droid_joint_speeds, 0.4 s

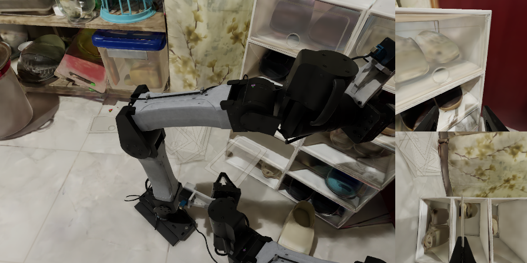R joints 90 113 65 34 49 -75, 130 202 184, 76 64 -15, 17 3 98, 2. L joints -64 81 100 -24 -34 -2, 264 -16 500, 86 -50 -7, -50 -86 -3, 55. Camera -196 5 786, 50 45 -74, 67 -74 0

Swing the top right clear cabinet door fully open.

[0.00, 0.00, 0.00, 0.00, 0.00, 0.00, 1.00, 0.00, 0.01, 0.00, 0.02, -0.01, 0.00, 0.43]
